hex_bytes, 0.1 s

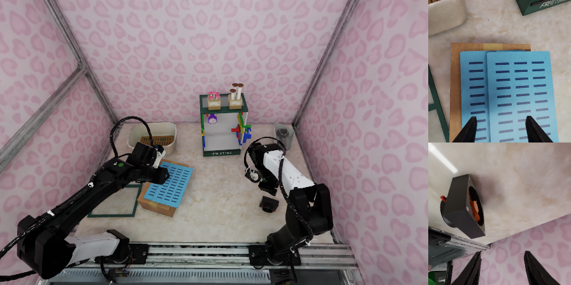R 267 755 376, 45 89 -8, 48 -17 86, 49. L -224 717 419, 25 87 44, 95 -12 -30, 56. Camera 880, 0 77 64, 100 0 0

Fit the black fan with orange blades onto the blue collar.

8067E18168037C87B874880080080080080080063D
